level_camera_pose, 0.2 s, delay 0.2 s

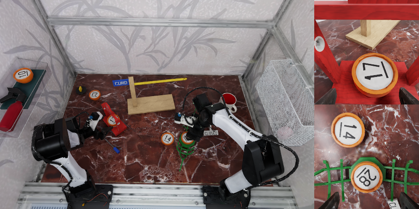R 168 838 417, -29 95 11, 33 -1 95, 83. L -271 895 493, 68 34 65, 69 1 -72, 82. Camera 945, 1 82 57, 100 -1 0
R542710354471595511533499595083 L432724373568534565569501428082

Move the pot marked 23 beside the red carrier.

R542710354471595511533499595084 L421719368563538567573498432088
